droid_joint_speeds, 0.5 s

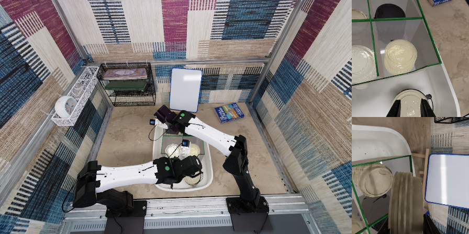R joints 55 122 125 -61 31 -39, 374 63 233, 67 7 -74, 74 -13 66, 29. L joints -76 80 61 -34 -33 -52, 175 -17 188, 63 -36 -69, -31 -93 20, 25. Camera -138 43 891, 64 0 -77, -3 -100 -2

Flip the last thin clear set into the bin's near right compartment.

[0.00, 0.00, -0.02, 0.02, 0.01, -0.04, 0.84, -0.02, 0.17, 0.08, -0.24, 0.09, -0.13, 0.73]
